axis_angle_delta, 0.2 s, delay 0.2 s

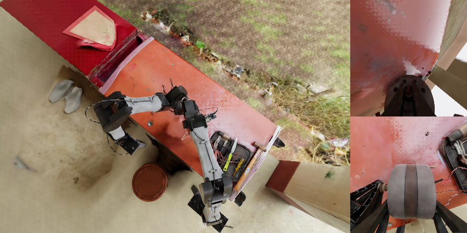R 319 30 96, 28 -4 -96, -49 -86 -10, 75. L 375 100 54, 39 -57 -72, 63 -41 66, 15. Camera 124 16 894, 19 15 -97, 63 -78 0

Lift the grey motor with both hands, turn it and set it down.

right position: 0.0 0.0 3.3; rotation: -0.44 -0.51 0.74 0.5; gripper: 3.4
left position: -0.2 -0.1 3.1; rotation: -0.65 0.75 -0.11 0.6; gripper: 0.0
